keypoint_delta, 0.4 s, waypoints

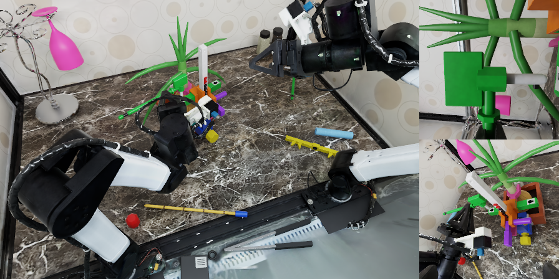R 122 383 515, -80 45 39, 60 54 60, 94. L -113 496 538, -31 -9 95, -3 100 8, 9. Camera 730, 0 78 62, 100 0 0

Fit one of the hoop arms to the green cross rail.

R500500500498497497503502503 L502506502498494500499512502
